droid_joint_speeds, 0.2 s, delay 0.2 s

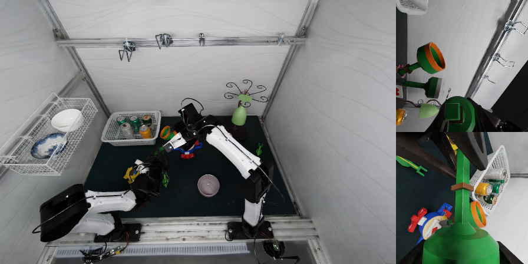R joints 40 104 112 -57 -13 -92, 335 33 281, 32 58 -75, 55 53 64, 75. L joints -58 77 23 69 -55 -94, 289 115 256, 99 -2 14, -13 29 95, 29. Camera -135 -60 882, 65 -1 -76, -2 -100 0

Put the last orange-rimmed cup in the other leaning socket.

[-0.05, 0.00, 0.21, -0.48, 0.44, -0.18, 0.61, -0.33, -0.10, -0.16, 0.16, -0.33, 0.27, 0.66]
